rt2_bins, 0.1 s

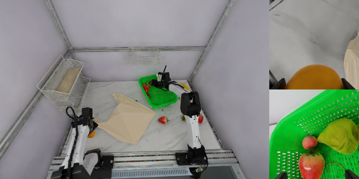R 611 -123 100, 61 50 -62, 14 -83 -54, 76. L 171 384 102, 17 31 -93, 83 -55 -3, 72. Camera -123 75 860, 66 -2 -75, -3 -100 0

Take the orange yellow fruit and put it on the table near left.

0 128 128 128 128 128 128 47 130 138 124 135 127 129 70
